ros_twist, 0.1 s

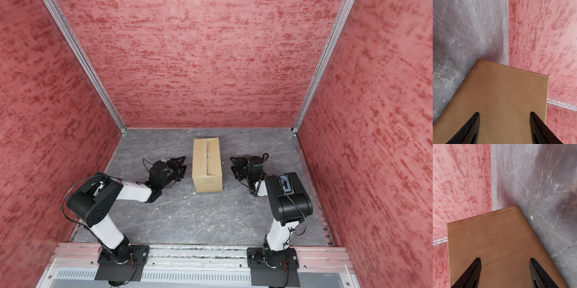R 408 -156 90, 74 57 -37, -38 -12 -92, 53. L 396 92 111, 84 -45 -30, 33 -3 94, 55. Camera -134 -109 878, 65 4 -76, 3 -100 -3

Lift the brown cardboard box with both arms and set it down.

right_twist: {linear: {x: -0.009, y: 0.010, z: -0.047}, angular: {x: 0.01, y: 0.08, z: -0.03}}
right_gripper: {position: 0.054}
left_twist: {linear: {x: 0.000, y: 0.005, z: -0.023}, angular: {x: -0.01, y: 0.02, z: -0.02}}
left_gripper: {position: 0.054}
